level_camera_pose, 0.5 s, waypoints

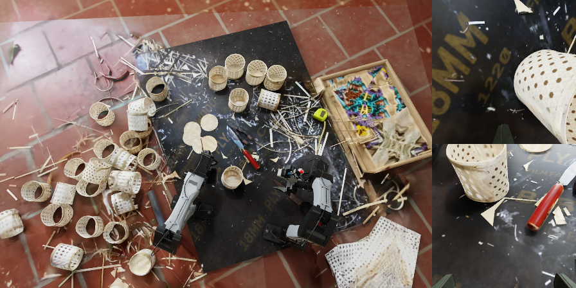R 284 1319 192, -80 57 21, 29 6 95, 82. L -23 1320 207, 29 94 17, 96 -29 -6, 0. Camera 1423, 0 96 26, 100 0 0
R571830298420557521529506595082 L494830302529594517596471494000

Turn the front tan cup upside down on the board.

R553832300412547503505504600082 L497831301538592511592463490000
